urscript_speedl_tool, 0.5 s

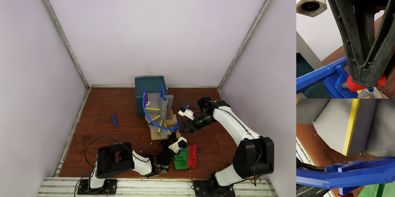R 189 701 351, -70 71 -11, 59 66 47, 11. L 144 719 339, 41 1 91, 79 51 -35, 0. Camera 874, 0 77 64, 100 0 0

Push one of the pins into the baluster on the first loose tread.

speedl(in_tool([-0.004, 0.000, 0.001, 0.03, 0.08, -0.05]), a=5) # right
rq_move(255) # right
speedl(in_tool([-0.001, -0.001, 0.001, 0.00, 0.00, 0.00]), a=5) # left
rq_move(255) # left
